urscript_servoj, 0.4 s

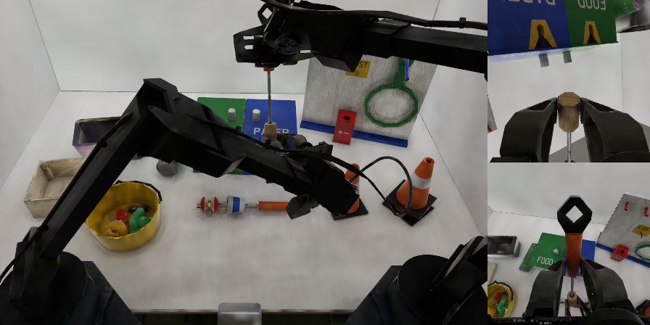R joints 43 -8 19 -43 41 58, 392 -48 344, 78 13 -62, 16 -99 -1, 20. L joints -73 41 -1 75 93 55, 326 -58 193, 86 48 -16, -46 87 15, 23. Camera -257 -6 697, 72 1 -70, 1 -100 0
servoj([0.7473, -0.1466, 0.3262, -0.7456, 0.7231, 1.0058]) # right
rq_move(178) # right
servoj([-1.2766, 0.7091, -0.0096, 1.3077, 1.6209, 0.9677]) # left
rq_move(165) # left

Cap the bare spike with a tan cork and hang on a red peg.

servoj([0.7434, -0.1402, 0.3084, -0.7258, 0.7353, 0.9826]) # right
rq_move(255) # right
servoj([-1.2767, 0.7091, -0.0096, 1.3154, 1.6254, 0.9677]) # left
rq_move(255) # left
